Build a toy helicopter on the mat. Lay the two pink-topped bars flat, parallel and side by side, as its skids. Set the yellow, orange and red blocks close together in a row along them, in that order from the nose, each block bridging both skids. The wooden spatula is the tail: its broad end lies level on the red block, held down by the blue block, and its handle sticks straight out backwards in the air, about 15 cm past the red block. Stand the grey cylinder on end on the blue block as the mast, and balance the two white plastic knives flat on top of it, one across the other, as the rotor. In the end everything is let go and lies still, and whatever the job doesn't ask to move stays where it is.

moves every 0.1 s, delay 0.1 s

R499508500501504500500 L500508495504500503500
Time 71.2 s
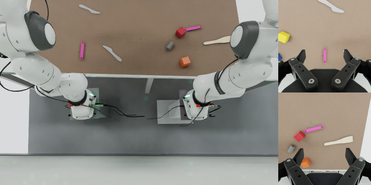C578 R624666440500600499600500498088e609614324 L399675444504600493600496502088e403616329

R497516499501508500500 L500515491508500505500
R495528499501514499500 L500527481507500505495
R493537497501518499500 L500534468505500505495
R493531496502515499500 L499527468503500504495
R493532494502515499486 L499529466503500504489
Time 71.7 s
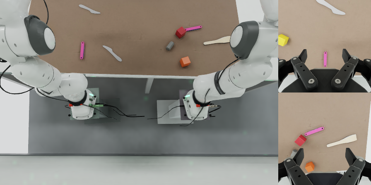C578 R623674441500600498599500485088e609614324 L400683442503600498600497502083e404615324

R493531492502517499486 L499531466502500503489
R494528491502517499487 L499530469502501503489
R493531490502518499491 L499534468502501503489
R492533490502519499490 L499535467503501503488
R493530490502517500491 L499531469503501502489
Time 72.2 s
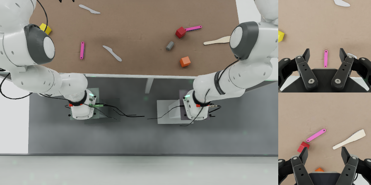C578 R621687441500600498593500464069e609614323 L399695433502600498600498502066e405614315

R492531490502517500490 L500532467503502502489
R492532490502518500490 L500533466503502502489
R492528491503517500491 L500530469503502502489
R491530491502518500490 L501532468502502502492
R491532491502519500490 L501533467502503501492
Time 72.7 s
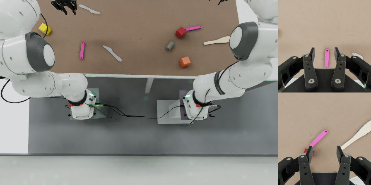C578 R619700440500600498583499444054e609614323 L399708424501600498600499503049e406613309

R491529492502518500491 L502529470503503501492
R491532493502518500500 L502531469503503501500
R491534494502519500500 L502532468503502501500
R492531496502517500500 L503528471503502501500
R492534497502518500500 L503530470503502501500
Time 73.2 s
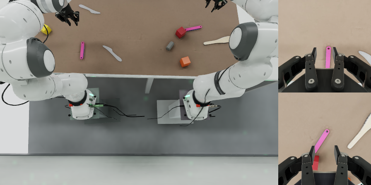C578 R617712438500600498568499427045e608614324 L399722415500600497600500502041e406613305

R492537498502519500500 L503531469503503500500
R492534499501518500500 L503528472503503500500
R491538499501519500500 L503528472503503500500
R491538500501519500500 L504525474504502500500
R492534500501517500500 L504520478504502500500
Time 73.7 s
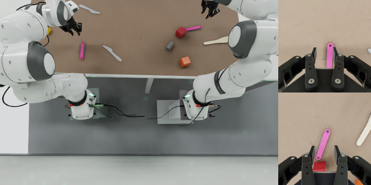C578 R614725436500600499549499413045e608615326 L399735406500600497600500501041e407614302

R493531500501515500500 L504515481503502500500
R494526500501513500500 L504510484503502500500
R495522501502512500500 L503507487503502500500
R495518501502510500500 L503505489503502500500
R495513501502508500500 L503502491503502500500
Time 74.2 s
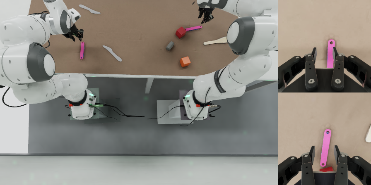C578 R613736436500600499533499406045e608616330 L399742401500600497600501501041e407614301

R495511501501506500500 L503499494503502499500
R496510501501506500500 L503497495503502499500
R496511501501506500500 L503496496504502499500
R496512501501506500500 L503496496504502499500
R496513501502506500500 L503496496503502499500
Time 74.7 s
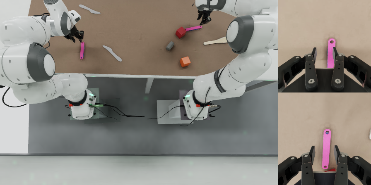C578 R612740436500600498526498403045e608617332 L399743400499600497600501501041e407614301

R496510502502504500500 L503496496
R496506502 L503496497
R497503502 L502498499
R497502502
R497502502
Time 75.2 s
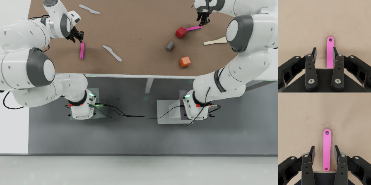C578 R612742436500600499523499403045e608617333 L400742398500600500600500499041e407614297

R497502502 L500501501
R498502501 L500501502
L500501502
L500501502
L500501502
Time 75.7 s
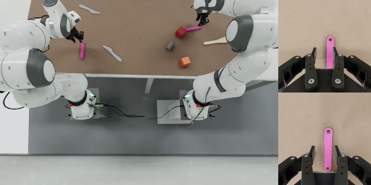C578 R611742436500600500522500402045e608617333 L400742398500600500600500499041e407614297

L500501502
L500501502
L500501502
L500501502
R495505496 L504507496
R489511492 L508513490
R485516489 L511518486
R485517489 L511520484
R487514491 L510518486
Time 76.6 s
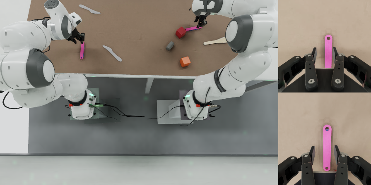C578 R608745434500600500522500402045e608617333 L401744396501600500600499498041e406614297

R491512493 L507516489
R494510496 L505515492
R495509497 L504513494
R496509498 L504514496
R497509499 L503514497
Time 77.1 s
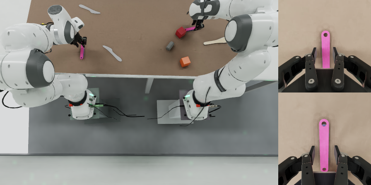C578 R605750432500600500522500402045e608617334 L403749393501600500600499497041e406614297

R497507500 L503512498
R498506500 L503511498
R498506500 L503510498
R498504500 L503508498
R498503500 L503507498
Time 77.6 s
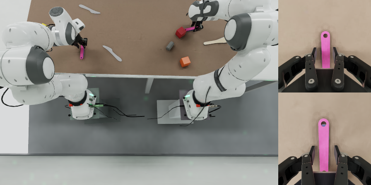C578 R605753432499600500522500402045e608618336 L403752393501600500600499497041e406614300

R498501500 L503505498
L503504498
L503504498
L503504498
L502504498
L501503499
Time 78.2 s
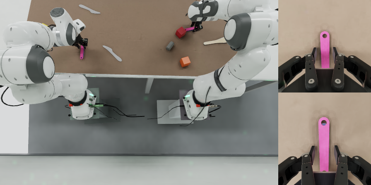C578 R604753432499600500522500402045e607618336 L404753393501600500600499498041e406614301

R502500500
R503500500
R503500500
hold
hold
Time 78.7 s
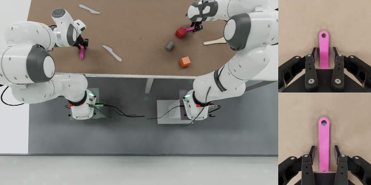C578 R605753432500600500522500402045e607618336 L404753393501600500600499499041e407614301

hold
hold
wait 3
R500500500500500500460 L499499500500500501460
R500500500500500500460 L499499500500500501460
R500500500500500500460 L499499500500500501461
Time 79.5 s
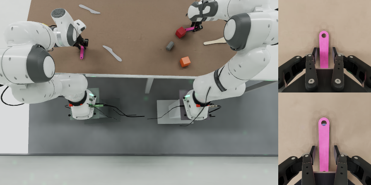C578 R605753432500600500522500402035e607618336 L404753393501600500600499499031e407614301

R500500500500500500474 L498499500500500501477
R500500500500500500480 L498499500500500501479
R500500500500500500480 L498499500500500500480
R500500500500500500480 L498499500500500500480
hold
hold
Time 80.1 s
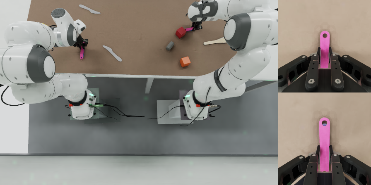C578 R605753432500600500522500402021e607618336 L404753393500600500600500500021e407614301

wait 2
R500490500 L500490500
R500480500 L500480500
R498465500 L506474498500505500490
R497451500 L512470496501509500490
R497453498 L513475494501509500490
R482459496499501501490 L522481491501514500490
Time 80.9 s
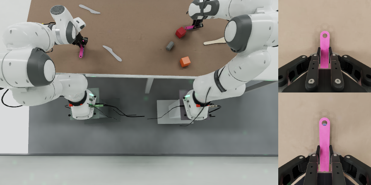C578 R605747433501600501522501402021e607617334 L405749393500600499600500497021e407614298

R469468495498502501490 L528487489500519500490
R466477495498503501490 L527492489500518500490
R459483497498503501490 L527494488500519500490
R456487498498503501490 L527495487500520499490
R457488498498503501490 L526495486500519499490
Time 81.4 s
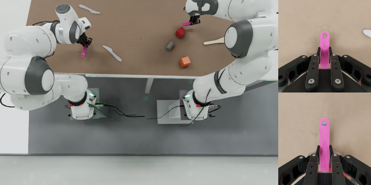C578 R595739433501600502520502402021e605616329 L413745392499600500598501480021e406615293

R454490498497504501490 L528495486500520499490
R453492499497504501490 L529494485500520499490
R455494501497504501490 L528495485500520499490
R454497503497503501490 L529494485500520499490
R453500504497503500490 L530494485500520499490
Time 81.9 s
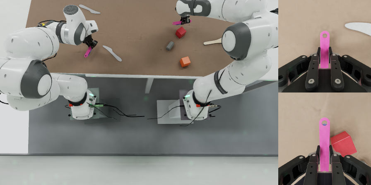C578 R578737433500600503516502401021e602616329 L423745390499600500591501458021e404615293

R455501504497503500490 L528494485500519498490
R454503504497503500490 L529494485500520498490
R453504504497504500490 L529494485500520498490
R456503505497503500490 L529494486500519498490
R454504505497503500490 L530493486500519498490
